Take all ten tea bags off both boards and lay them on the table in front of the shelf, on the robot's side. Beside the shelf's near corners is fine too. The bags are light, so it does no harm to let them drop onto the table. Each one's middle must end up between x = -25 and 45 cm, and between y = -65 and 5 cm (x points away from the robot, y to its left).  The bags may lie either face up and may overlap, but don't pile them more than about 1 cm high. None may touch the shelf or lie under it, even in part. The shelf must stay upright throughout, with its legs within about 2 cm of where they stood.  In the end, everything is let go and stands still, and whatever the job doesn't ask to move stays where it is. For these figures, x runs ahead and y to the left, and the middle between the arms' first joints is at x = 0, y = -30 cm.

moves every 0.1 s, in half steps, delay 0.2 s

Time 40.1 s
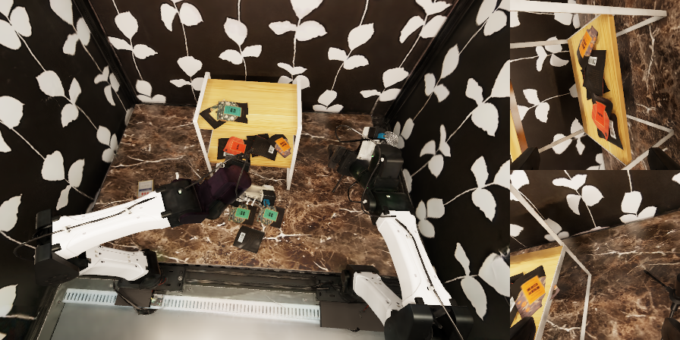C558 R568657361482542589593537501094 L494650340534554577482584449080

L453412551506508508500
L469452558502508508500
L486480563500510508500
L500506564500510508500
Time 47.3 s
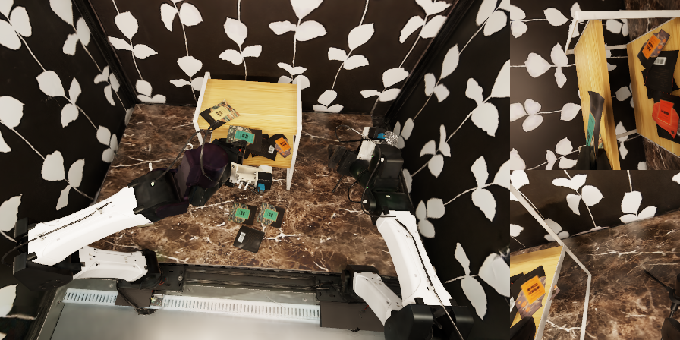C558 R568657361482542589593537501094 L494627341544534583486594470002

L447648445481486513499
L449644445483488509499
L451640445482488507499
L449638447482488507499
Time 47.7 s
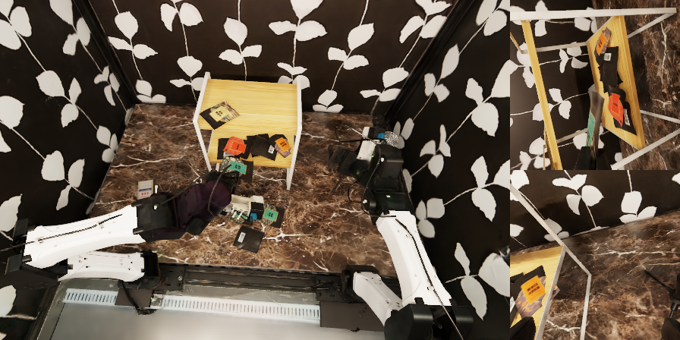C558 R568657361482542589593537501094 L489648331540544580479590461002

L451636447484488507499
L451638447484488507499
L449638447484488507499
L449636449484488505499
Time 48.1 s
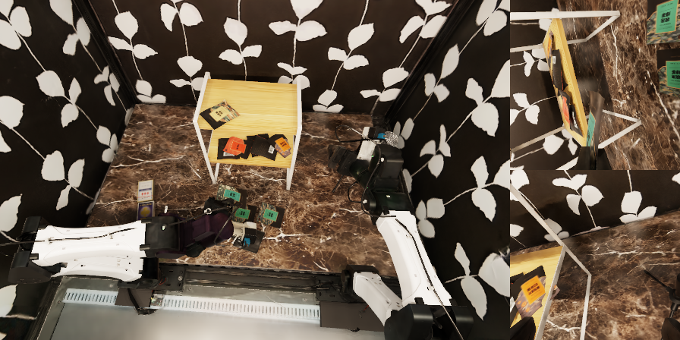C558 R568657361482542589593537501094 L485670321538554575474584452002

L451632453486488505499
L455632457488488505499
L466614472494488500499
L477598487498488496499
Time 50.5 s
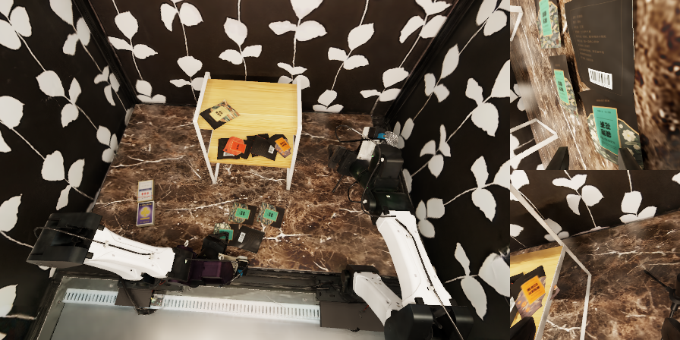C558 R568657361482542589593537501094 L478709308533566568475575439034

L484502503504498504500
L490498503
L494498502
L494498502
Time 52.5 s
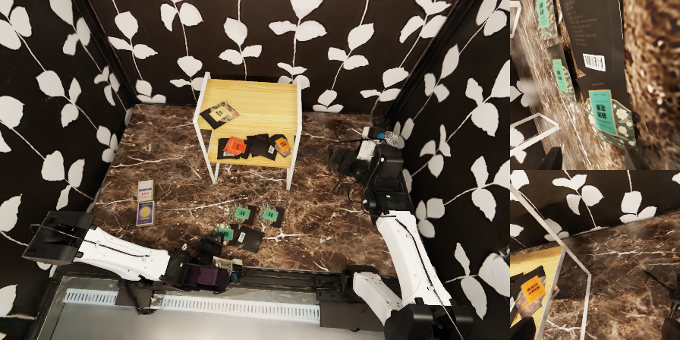C558 R568657361482542589593537501094 L474707306532565569472576441047

L482398539506494504507
L486388559510494505508
L488384573513496509505
L495380576513502511508
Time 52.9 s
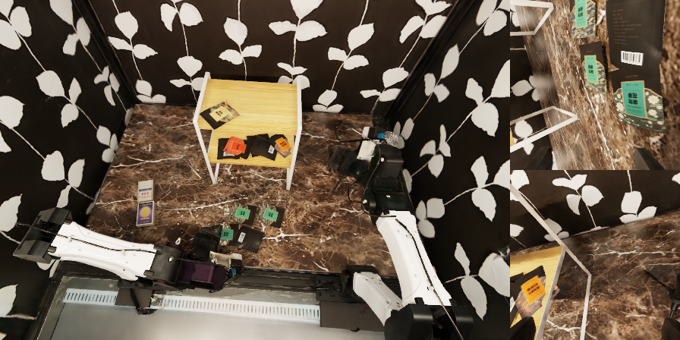C558 R568657361482542589593537501094 L474692308533563570479578441061

L500380574511506511506
L506380572509508510508
L514382567506512508505
L518382567506512506508
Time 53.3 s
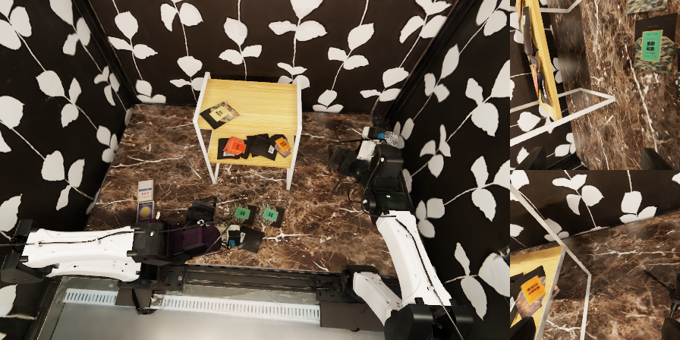C558 R568657361482542589593537501094 L472672321527557577484582445070

L520384567504514506505
L522384569504514504508
L524382571506512504505
L524396573504514502506
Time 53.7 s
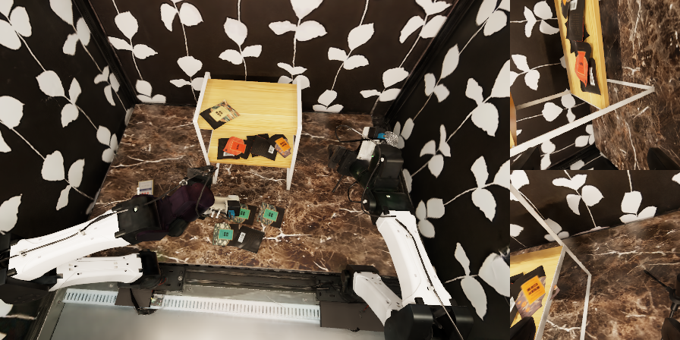C558 R568657361482542589593537501094 L471652334525554581486584448079

L525410575504514502500
L523442575502514502500
L527464575502516502500
L528488572500516500500
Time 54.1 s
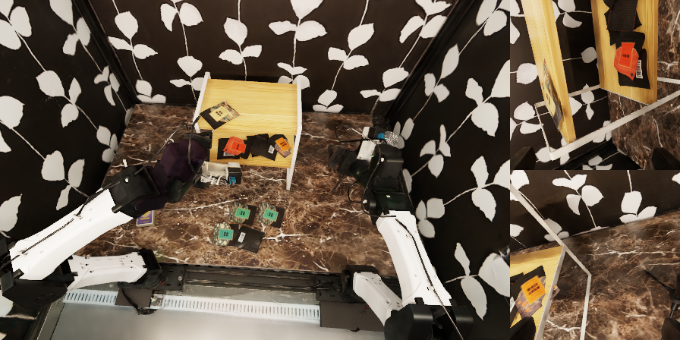C558 R568657361482542589593537501094 L471636347523551583486586451086

L533494574502516496500
L534496570506516492500
L536492568507516490500
L536490562509514489500
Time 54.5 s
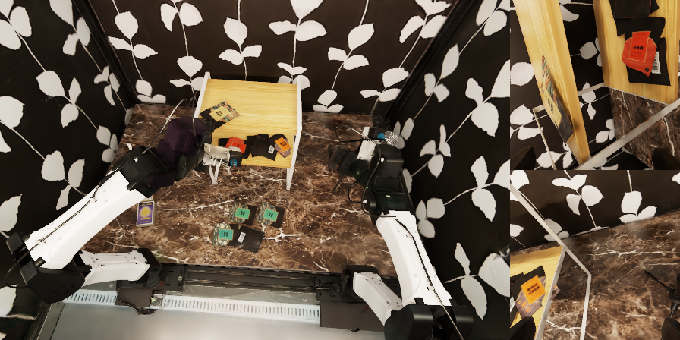C558 R568657361482542589593537501094 L471638358520555581482583448086

L534494558510514491500
L531492546508512492500
L526488536508512492500
L524486527508512492500
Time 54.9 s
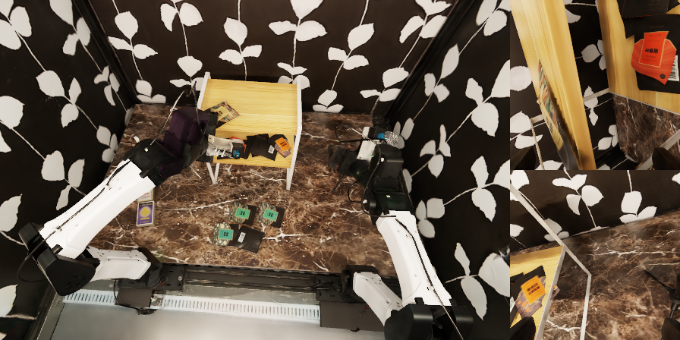C558 R568657361482542589593537501094 L473640366522555581482584448086

L521484521508510492500
L521484517508510494500
L519488515506510494500
L519488513506508494500
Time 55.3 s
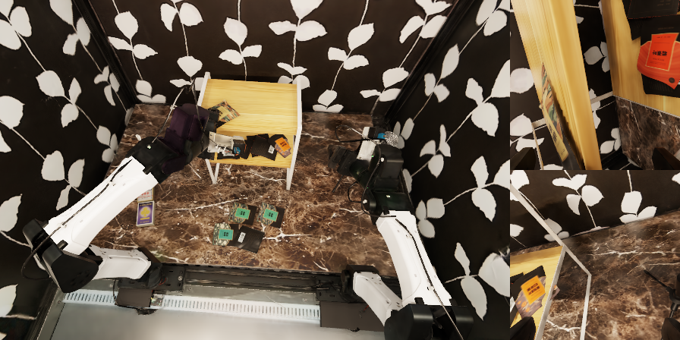C558 R568657361482542589593537501094 L473640368523554581483584449086

L519490513504508494500
L517490513504508494500
L517490513504508494500
L517490513504508494500
L517490513504508496500
L517490513504508496500
L515490511504506496500
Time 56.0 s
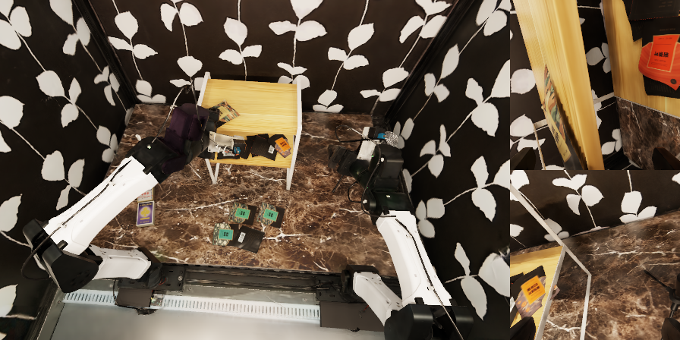C558 R568657361482542589593537501094 L474640368524553581483585450086

L513486511506506496500
L513486509506506494500
L513486509506506496500
L511488509504506496500
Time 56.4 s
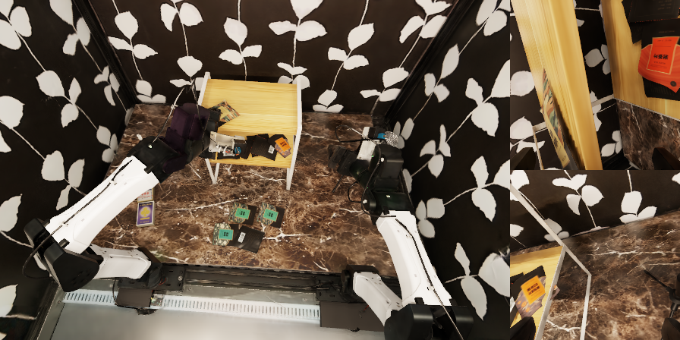C558 R568657361482542589593537501094 L474640368525553581482584450086

L511490509504504496500
L511490509504504496500
L511490509504504496500
L511488509504504496500
L511488509504504496500
L508490508504504496500
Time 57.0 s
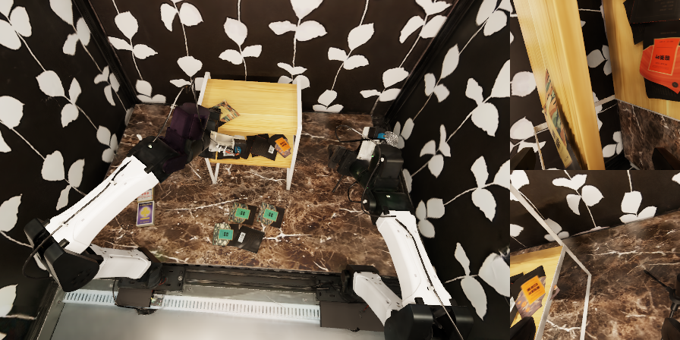C558 R568657361482542589593537501094 L475640369525553581482585450086

L506488506504504496500
L506488506504504496500
L506490506
L506490506
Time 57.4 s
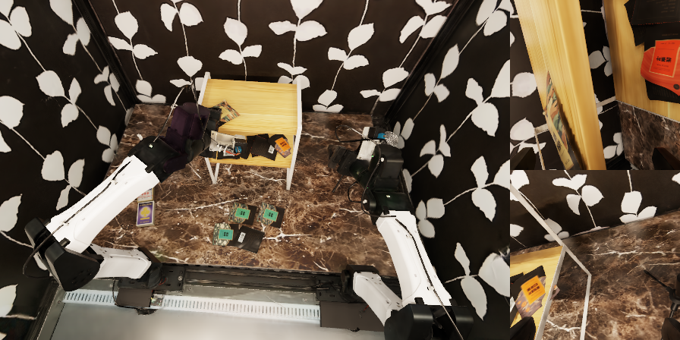C558 R568657361482542589593537501094 L475640369526553581483585450086

L506498506
L506506508
L506522508502504498489
L507534510502504498489
L507538510504504498486
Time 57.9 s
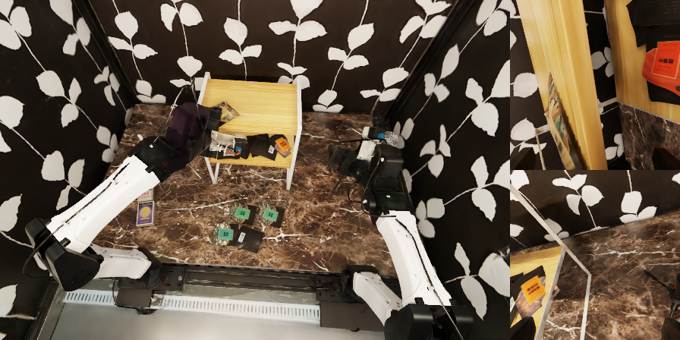C558 R568657361482542589593537501094 L475641369526552581483585451084

L507532510504504498492
L504532502500504500493
L504536496494504504500
L507534482492504506492
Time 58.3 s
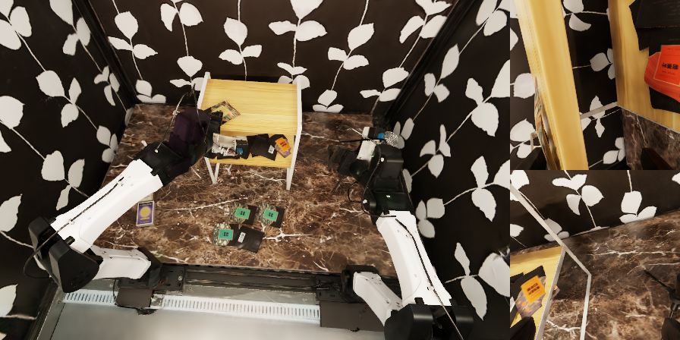C558 R568657361482542589593537501094 L476643371528548583486588454068

L512532471490504507493
L514530459489502509489
L517530451487502509492
L513528447487502509488
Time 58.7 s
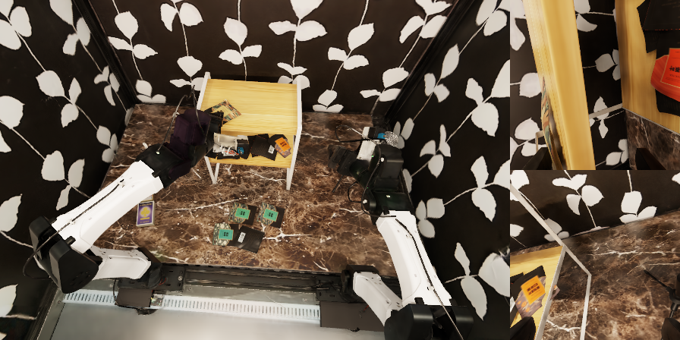C558 R568657361482542589593537501094 L477642371528545585487589457059

L507526449487500509492
L499518454487500509492
L496510460485500509495
L492498468487500509493
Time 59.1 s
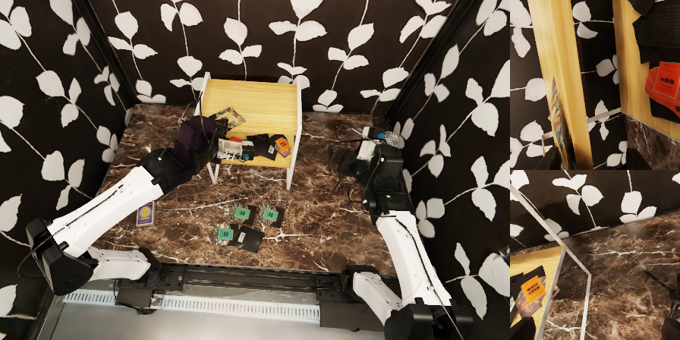C558 R568657361482542589593537501094 L481641366530545585487590457046

L492488472488500507495
L495480482494500504483
L499474490500498502485
L502470496504498500478
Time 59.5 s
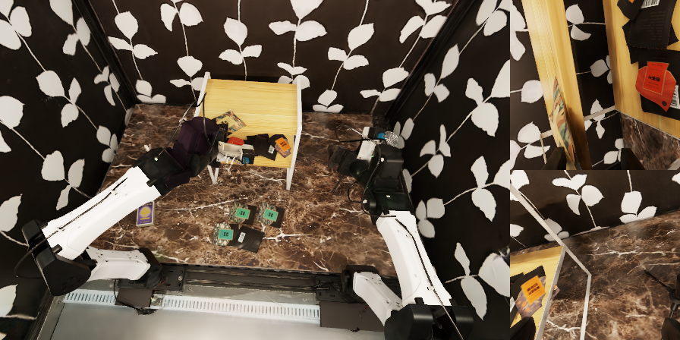C558 R568657361482542589593537501094 L481640362529549582484587454035

L504470498506498498485
L504466500512498495483
L502480496512500497489
L501492478512502501495
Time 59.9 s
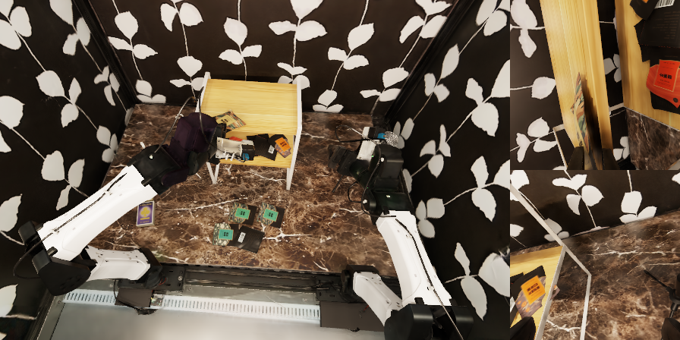C558 R568657361482542589593537501094 L481633362529544585487590458008

L502504464512504505500
L502500436510504503500
L499498416506502504500
L494498408
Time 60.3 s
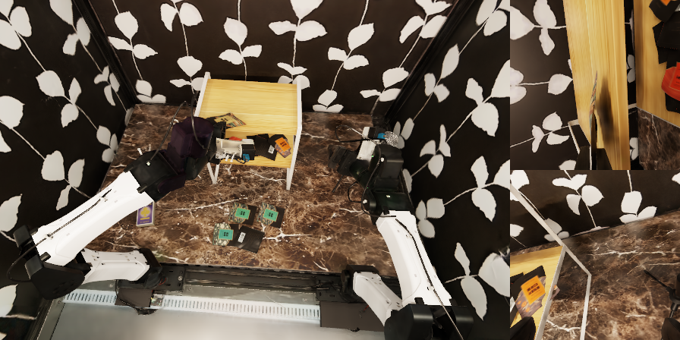C558 R568657361482542589593537501094 L481630359530537588489593465002

L485502409500494502498
L470544432494490502498
L461586452488488505498
L454630473483488509498
